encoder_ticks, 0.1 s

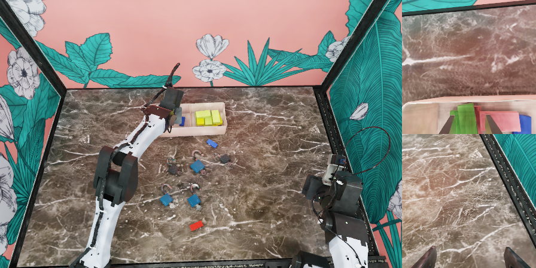R joints -16 46 31 -27 1 0, 257 -384 138, 71 -23 -67, -30 -95 0, 68. L joints -27 143 121 -33 -19 -16, 585 113 45, 62 9 -78, 1 -99 -11, 29. Camera -10 3 920, 49 -2 -87, -3 -100 0
1870,2574,2405,1738,2057,2048,68,1745,3672,3425,1668,1835,1867,29

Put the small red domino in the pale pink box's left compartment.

1870,2574,2405,1738,2057,2048,68,1735,3591,3394,1633,1834,1860,29
